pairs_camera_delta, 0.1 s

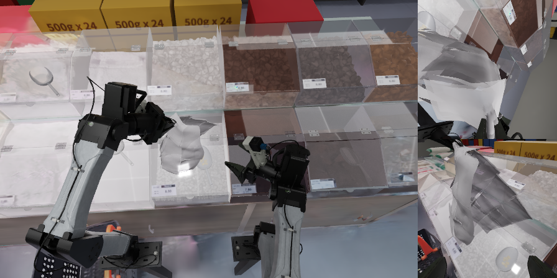R 82 48 756, -80 -37 46, 58 -68 45, 80. L -110 -48 721, 61 -8 79, 45 -79 -43, 8. Camera 1064, -1 -55 -84

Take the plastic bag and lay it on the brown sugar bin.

R: position x=+0 y=+0 z=+0 rotation rx=+0.0 ry=-0.1 rz=+0.0 grip=+1 | L: position x=+5 y=+1 z=-17 rotation rx=+2.1 ry=+2.2 rz=+0.9 grip=-8
